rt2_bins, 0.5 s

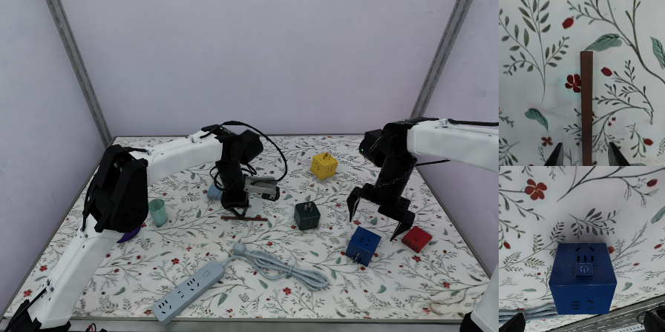R 265 -274 90, -21 14 -97, -58 -82 1, 94. L 359 45 37, -2 -16 -99, -100 5 1, 35. Camera -162 1 650, 76 3 -65, 2 -100 -2

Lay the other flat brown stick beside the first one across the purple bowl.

0 128 128 128 128 128 128 0 127 123 112 128 128 128 157
